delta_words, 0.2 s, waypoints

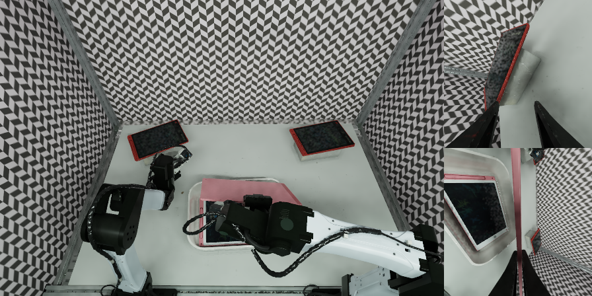R 66 627 312, -6 65 76, 10 -75 65, 6. L -235 797 577, -21 42 88, 56 80 -24, 54. Camera 882, -2 78 63, 100 2 0

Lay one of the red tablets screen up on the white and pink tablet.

R left 7 down 8 near 8 tipnear 1 ccw 2 tipright 6 close 6 L right 5 away 1 cw 1 open 1
